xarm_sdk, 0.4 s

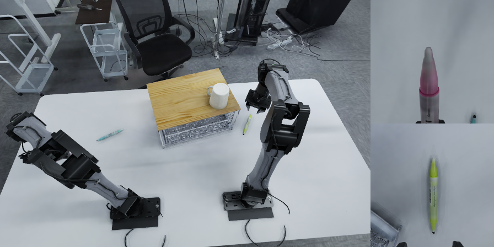R 372 -319 119, 5 -3 -100, -50 -86 0, 40. L 209 504 111, 1 0 -100, 93 37 1, 12. Camera -127 26 854, 52 -2 -85, -7 -100 -1
right.set_servo_cartesian([371.8, -318.5, 118.6, 179.9, -3.3, -30.1])
right.set_gripper_position(365)
left.set_servo_cartesian([209.0, 504.4, 110.8, 179.6, 0.1, 111.8])
left.set_gripper_position(114)

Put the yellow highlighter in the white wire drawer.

right.set_servo_cartesian([364.8, -316.8, 111.6, 179.9, -0.7, -30.8])
right.set_gripper_position(370)
left.set_servo_cartesian([209.0, 504.4, 110.7, 179.7, 0.1, 111.9])
left.set_gripper_position(0)
